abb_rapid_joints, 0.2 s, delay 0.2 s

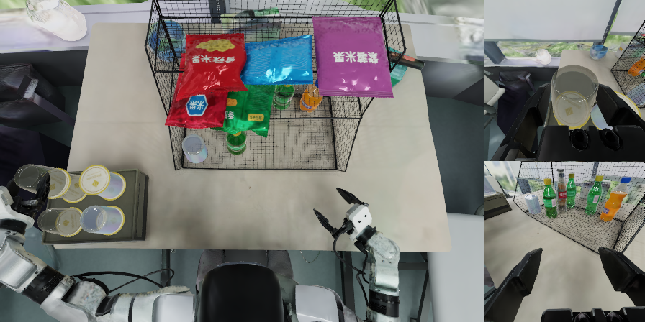R joints 29 -46 -35 -24 45 17 52, 214 -229 116, 74 58 -34, 62 -79 -1, 81. L joints -6 84 46 41 -39 35 -54, 273 475 243, 94 5 -33, 5 -100 0, 59. Camera 136 -3 843, 26 0 -96, -3 -100 -1
T_ROB_R: MoveAbsJ [29.3,-46.3,-35.1,-24.3,44.6,16.8,51.9], vmax, fine, tool0;
T_ROB_R: g_MoveTo 81.2;
T_ROB_L: MoveAbsJ [-5.9,83.9,46.5,41.2,-38.6,34.8,-54.5], vmax, fine, tool0;
T_ROB_L: g_MoveTo 59.1;

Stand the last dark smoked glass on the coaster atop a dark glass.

T_ROB_R: g_MoveTo 81.8;
T_ROB_L: MoveAbsJ [-4.8,81.4,47.2,39.0,-38.5,34.2,-53.4], vmax, fine, tool0;
T_ROB_L: g_MoveTo 47.9;
